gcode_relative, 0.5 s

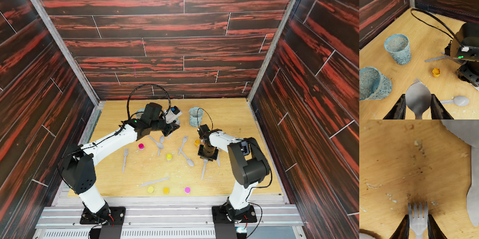R 280 -208 13, 1 0 -100, -31 -95 0, 24. L 382 -40 210, 43 -69 -58, -86 -50 -5, 31. Camera -114 -63 881, 62 1 -78, -1 -100 -1

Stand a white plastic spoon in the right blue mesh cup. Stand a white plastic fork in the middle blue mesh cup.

T1 G91 G1 X0.0 Y0.0 Z0.0 A0.0 B0.0 C0.0 S19.7
T2 G91 G1 X62.3 Y-37.3 Z45.8 A-16.8 B-2.4 C11.6 S27.2
